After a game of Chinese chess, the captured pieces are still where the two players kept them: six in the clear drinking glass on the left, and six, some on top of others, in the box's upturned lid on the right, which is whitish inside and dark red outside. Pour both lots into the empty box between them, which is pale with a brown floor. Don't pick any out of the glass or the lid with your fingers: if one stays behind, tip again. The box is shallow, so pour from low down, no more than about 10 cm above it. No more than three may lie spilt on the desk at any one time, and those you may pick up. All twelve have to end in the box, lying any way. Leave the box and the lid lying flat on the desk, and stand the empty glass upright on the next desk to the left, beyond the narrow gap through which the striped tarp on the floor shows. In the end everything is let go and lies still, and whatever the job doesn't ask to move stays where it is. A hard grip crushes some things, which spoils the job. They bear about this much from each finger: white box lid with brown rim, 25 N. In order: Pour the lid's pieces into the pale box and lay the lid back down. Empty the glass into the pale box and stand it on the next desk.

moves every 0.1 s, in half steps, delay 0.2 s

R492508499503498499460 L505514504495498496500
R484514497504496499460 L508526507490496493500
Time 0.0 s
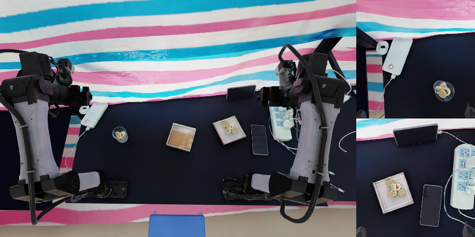C562 R582650348498588548600501501092 L408649350501587550600501498092

R463534492511490497460 L519564512472490483500
R444546486518486495475 L533594517458486474500
R427572473522482497487 L551624512443480467500
R423590465523482499500 L562636503436474465500
R425612457523482501500 L569634486430468469500
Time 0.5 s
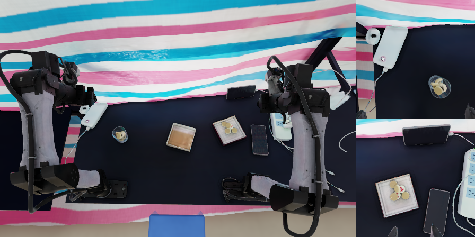C562 R575659347495585553600500509029 L410660353505593535600493503092

R428622456522482503500 L570630476427464473500
R435634452522484505500 L570620464426460481500
R442638452521484507500 L568614452425458487500
R453630456517488507500 L561596446430462495500
R462616463516490509500 L555580446435464500500
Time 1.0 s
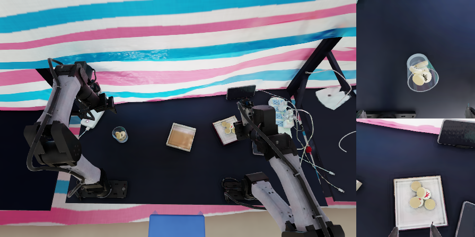C562 R558686338483573566596497528028 L422688350519598489595485527092

R474584475512496508500 L541552456451472503500
R486554485508498507500 L532534466465478504500
R494518498507502504500 L521516479480486502500
R497502501505502504500 L514506488487492500500
R497494503505502504500 L511504491492496499500
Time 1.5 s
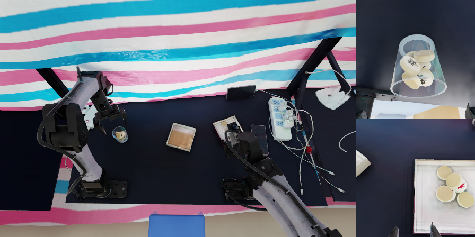C562 R551707331474566570593499536028 L429702342523589459589498546092

R498492506505502504500 L509504492494496498500
R498492506 L509502492494498498500
R499492504 L509502492494498498500
R499494502 L508502494
R499496502 L506502495
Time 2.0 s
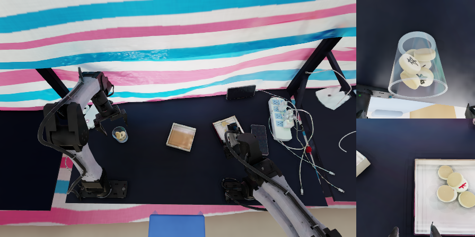C562 R551707331474565571594499535028 L430702342524587458588500548092

L503502497
hold
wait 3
R496504505 L500504500
R494510511 L500510500
R490526524 L500522500
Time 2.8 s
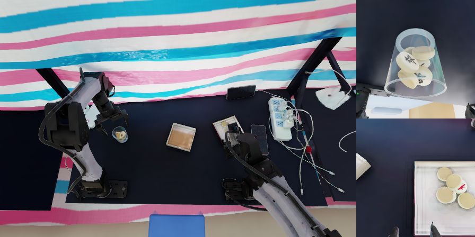C562 R551707332473564572594500535028 L431703341524587456587500549092

R488542532495500496500 L501532503
R487556536491500495500 L501544503
R489562534491500495500 L501550503
R492560527491500495500 L501546503
R495556522493500496500 L501542503
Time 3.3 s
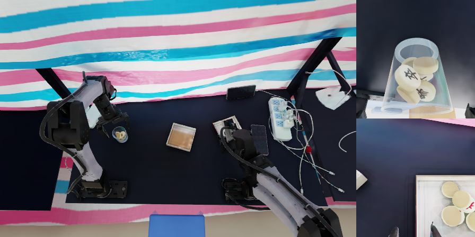C562 R548711340472561574594500535028 L431708340524586455587501549092

R497546516495500496500 L501530503
R499540510493500496500 L501522504
R503532503493500496500 L500510506
R503518505 L502506507
R504512501 L502504507
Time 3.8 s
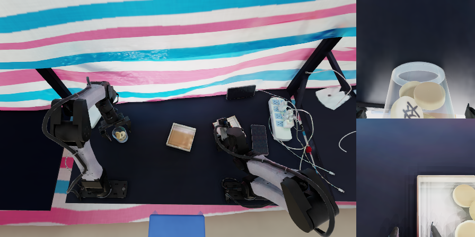C562 R545720344473564572594500535028 L431715339524586455587501549092

R504508499 L500504506
R504506499 L499504508
R504506499 L499502508
R504506501 L500502506
R504504501 L499500504
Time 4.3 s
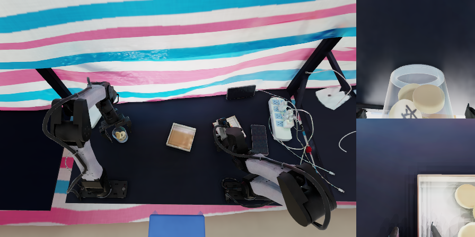C562 R545722344473565572594500535028 L432716340524586455587501549092

L499500504
hold
hold
R500500500500500500477 L499500502502500501460
R500500500500500500477 L499500502502500501460
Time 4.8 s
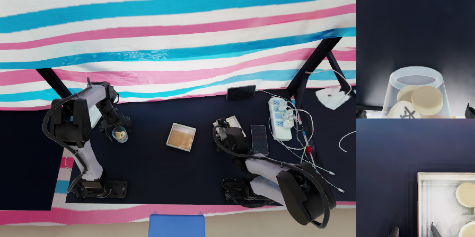C562 R545722344474565571593499535028 L432716340524586456587500549092

R500500500500500500492 L499498502500500500480
L500498500500500500492
L500498500500500500492
L500498500500500500492
R500498500 L500496500
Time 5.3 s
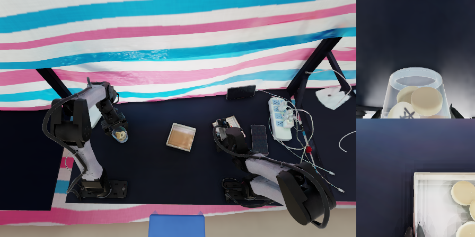C562 R545722344474565571593499536003 L432716340524586456587500549060

L500492500
R499488502 L499470502
R499478502 L499448502
R499456504 L516426516508506502490
R494436511 L533412529518510504490
R492420518509500505500 L573420542531522510490
R490410526513500506500 L600434549540530513490
R491424522513500506500 L630454554544538514490
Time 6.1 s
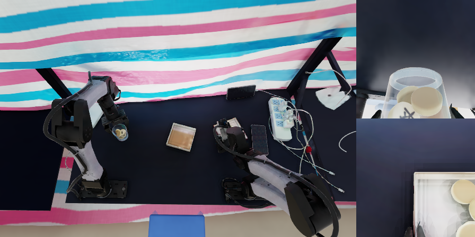C562 R547720341475570567593499536003 L435707341521586453589502545060

R490438520511500506500 L644466556548538513490
R491456516509500505500 L653476561551538512490
R493464517507500504500 L651488559546538513490
R491466514507500504500 L649492558547538511490
R491466516509500505500 L651488560550538507490
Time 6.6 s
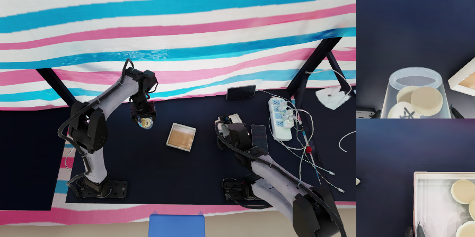C562 R547713343475568569594499535003 L466700349505597476599498515060

R491466516509500505500 L639484557549536503490
R491466516509500505500 L628482553548534501490
R492472512507500504500 L589484543537524501490
R496484507 L559484538529518501490
R497496501 L526484529520510502490
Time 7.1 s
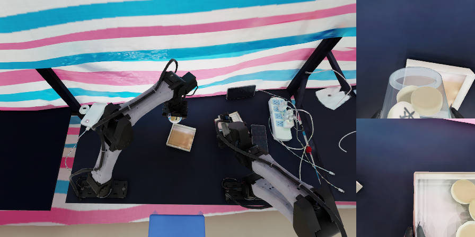C562 R546710344474566570594499535003 L498700356502600502599499488060

L509484526516506501490
L504484520515504500490
L505484518513504500490
L503484516510506501490
L502484513510506501490
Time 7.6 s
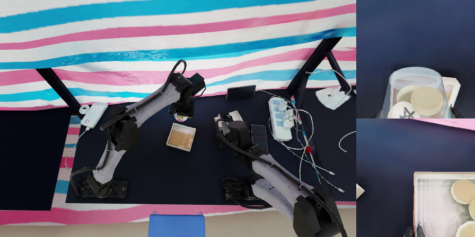C562 R546709345474565571594499535003 L503700358501600508599500484060

L503486511508504501490
L502490507
L503492505
L501496503
hold
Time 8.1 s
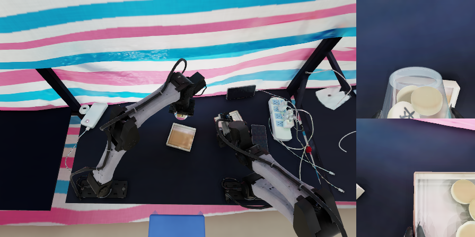C562 R546709345474565571594499535003 L503699360501599512598501482060

hold
L501502498503500499490
L500504500507500498490
L500510500520500496490
L493508496531500495490
L488492492549498492490
L485478495560498490490
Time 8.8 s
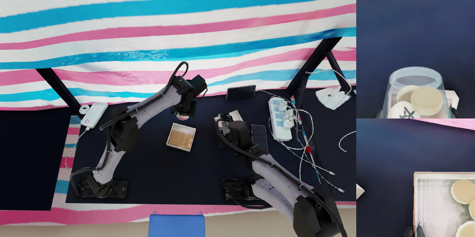C562 R546709345474565571594499535003 L505704362503598519598501480060

L477480495564494489490
L470488497564492491490
L463500497561490494490
L463502497560488496490
L464498495558488495490
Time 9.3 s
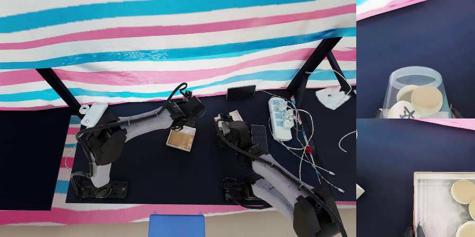C562 R546709345474565571594499535003 L508707360515583555597498477060

L464494495558490497490
L461486496553490498490
L461480496551492499490
L464476495546492500490
L464476493541492503490
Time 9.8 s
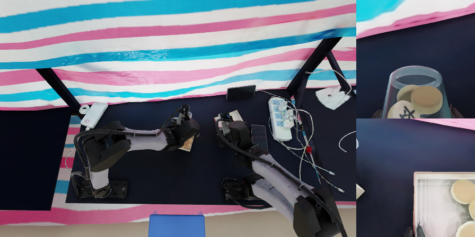C562 R546709345474565571594499535003 L507711358520556581598497478060

L467484492538492506490
L467494492536492507490
L468510490535492509490
L466522487534492513490
L464524487528492517490
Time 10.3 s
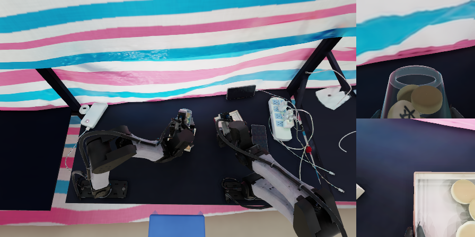C562 R546709345474565571594499535003 L507704357522527594597493479060

L466524487523494520490
L469518490518494516490
L476518490512496516490
L480518491503498516490
L481514494500500513490
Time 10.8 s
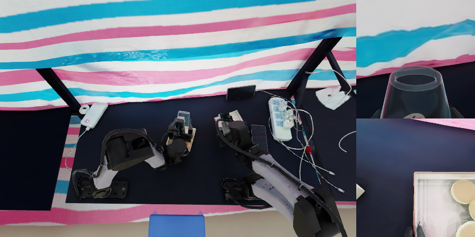C562 R546709345474565571594499535003 L505705356519508598598496481060

L485512495499500508490
L485512495
L487510496
L489508496
L494504498
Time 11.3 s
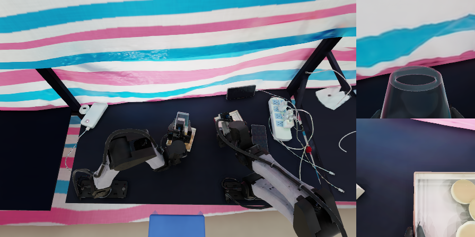C562 R546709345474565571594499535003 L503706355518508598598501482060

hold
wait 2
L499498502
L501494503496500501490
L503486505489500501490
L506468508486500498490
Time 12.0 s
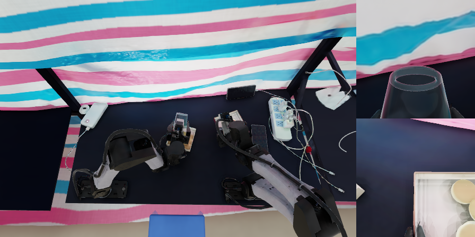C562 R546709345474565571594499535003 L502708355518508598598503482060

L511432512484500484490
L518416516482500477490
R490498497 L522408517479500472490
R482498492497500501500 L516408522477498472490
R455492482496500501500 L492410518473498473490
